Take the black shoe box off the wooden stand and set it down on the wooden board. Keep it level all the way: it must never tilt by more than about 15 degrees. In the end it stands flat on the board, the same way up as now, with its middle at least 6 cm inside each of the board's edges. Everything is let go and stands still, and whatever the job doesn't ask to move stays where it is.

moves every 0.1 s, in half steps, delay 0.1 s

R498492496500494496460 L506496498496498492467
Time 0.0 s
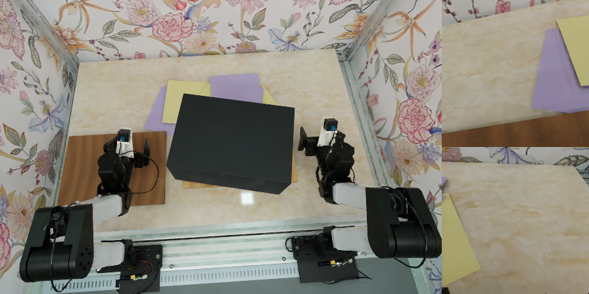C568 R585696346499531595600497502092 L427699337496537593598519496092

R495482490502488492460 L512490499493498482467
R487468481503478486470 L520478497486496469478
R485456475505472482490 L528466499484494459500
R481458471505468478500 L534464496478494453500
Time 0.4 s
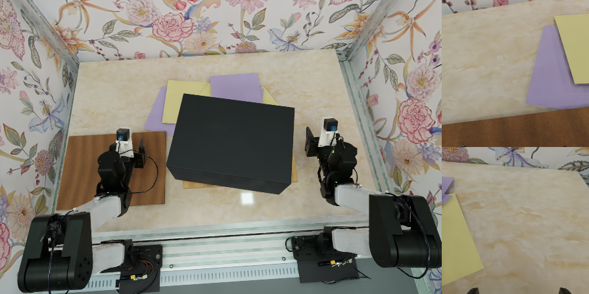C568 R584691344494529596599492509051 L429696337498541591600509498059

R478470469501466476500 L537478488471494448500
R474482465499464476500 L537490480465494446500
R472482465497462476500 L539490476463496446500
R472480465499462474500 L541486472463496446500
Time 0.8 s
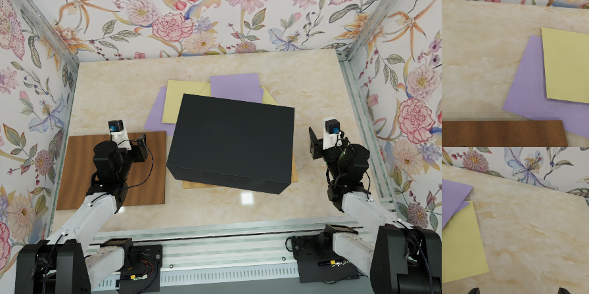C568 R582685341484526595596482521051 L433691337505549587599488501059

R470476464499462474500 L541480472465496446500
R470470468503462476500 L543474472465496446500
R469462470505462476500 L544472470465496446500
R467460470505460476500 L546468470465496446500
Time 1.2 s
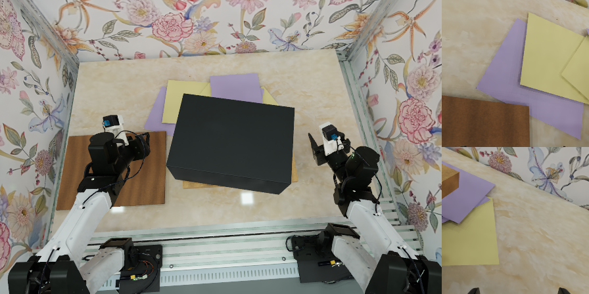C568 R579681336473528592589470535051 L438687334516559579593465507059

R468460468505460476500 L544466470465494448500
R468460464505460476500 L544462470465494448500
R466462462505462476500 L543460472467494448500
R464462458505462476500 L543460472467494448500
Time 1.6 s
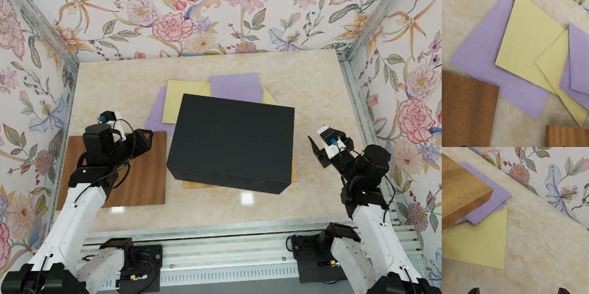C568 R576674331459529587576458549051 L444680332531565569580443518059

R464460458505462478500 L543462472465496446500
R466460456505462478500 L541462474465496446500
R466462454505460478500 L541462478465496446500
R464464450505460478500 L539462480463494448500
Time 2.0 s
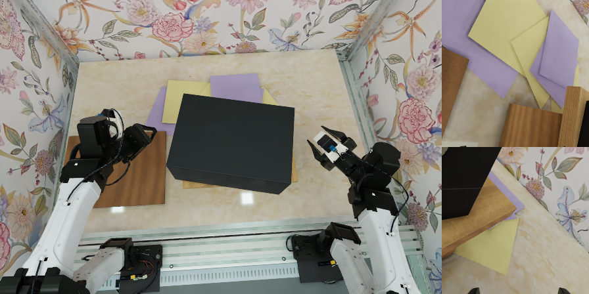C568 R572668326449531580561447559051 L450674329545566561564429529059

R463464448505460480500 L539460480463494448500
R461464446505460480500 L537456482465494446500
R461464446505460482500 L535456480465494446500
R461466446503460482500 L535456482465496446500
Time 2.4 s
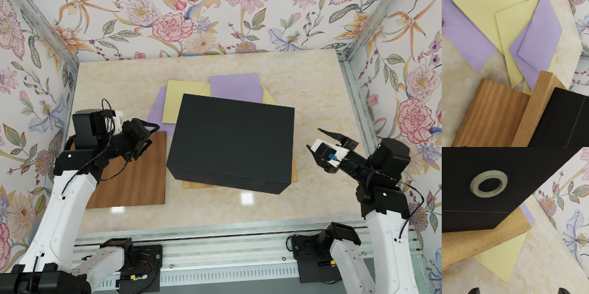C568 R567662321440534572543439566051 L455668328558562553545422543059

R461468444503460482500 L535452482465496446500
R461470444501460484500 L535450482465498446500
R461474444501458484500 L535448480465498446500
R463480448499462488500 L531454480466500452500
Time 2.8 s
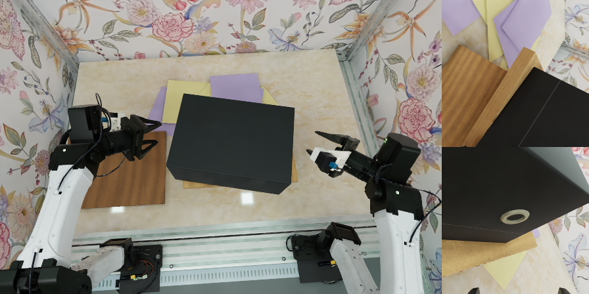C568 R564657316434538564528433569051 L459663326569556546527421555059

R464484452499466490500 L527458479470500456500
R474490461496476496500 L517468485480500469500
R481492471496482500500 L511478489487500479500
R485494477498488502500 L506482492493500488500
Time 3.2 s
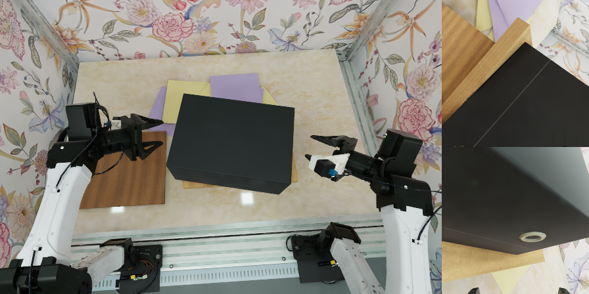C568 R561655312429543555514431571051 L462659325577549541514424564059

R487492483498492504500 L504486494494502492500
R489488485500494506500 L502488496496502494500
R489488485500494506500 L502488496496502494500
R489488487500494504500 L500490498
